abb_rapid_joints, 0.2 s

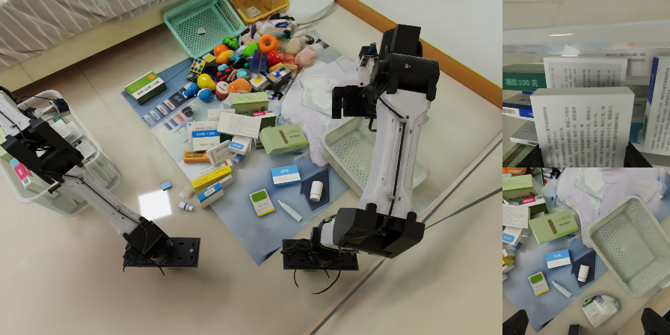R joints -13 77 98 -83 -5 -11, 277 -274 471, 48 -2 -88, -1 -100 2, 94. L joints 52 144 140 -75 12 98, 349 621 243, 28 1 -96, -70 -68 -21, 63. Camera -165 -33 998, 47 1 -88, 2 -100 0
T_ROB_R: MoveAbsJ [-13.0,76.7,98.0,-83.2,-4.9,-11.4], vmax, fine, tool0;
T_ROB_R: g_MoveTo 94.3;
T_ROB_L: MoveAbsJ [52.4,144.2,139.7,-75.1,12.5,98.2], vmax, fine, tool0;
T_ROB_L: g_MoveTo 63.4;

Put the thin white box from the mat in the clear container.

T_ROB_R: g_MoveTo 94.6;
T_ROB_L: MoveAbsJ [52.2,145.5,138.4,-73.3,12.0,97.8], vmax, fine, tool0;
T_ROB_L: g_MoveTo 23.3;
